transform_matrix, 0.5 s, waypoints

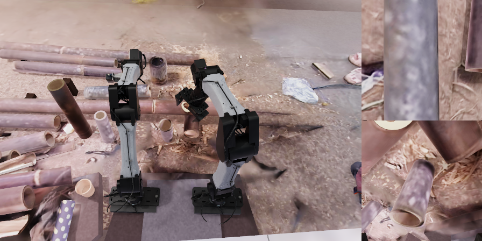R 309 -35 224, 5 33 -94, -66 -70 -28, 94. L 553 280 109, 31 48 -82, 91 8 40, 94. Camera -184 -1 938, 53 -1 -85, 2 -100 3
right matrix: 0.749 -0.661 0.051 0.309 -0.637 -0.696 0.330 -0.035 -0.183 -0.280 -0.943 0.224; gripper: 0.094
left matrix: -0.255 0.915 0.314 0.553 0.876 0.081 0.476 0.280 0.410 0.396 -0.822 0.109; gripper: 0.094

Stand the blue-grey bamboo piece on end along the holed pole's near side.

right matrix: 0.749 -0.661 0.042 0.307 -0.637 -0.701 0.320 -0.040 -0.182 -0.267 -0.946 0.223
left matrix: -0.262 0.912 0.316 0.555 0.867 0.079 0.491 0.277 0.423 0.402 -0.812 0.106
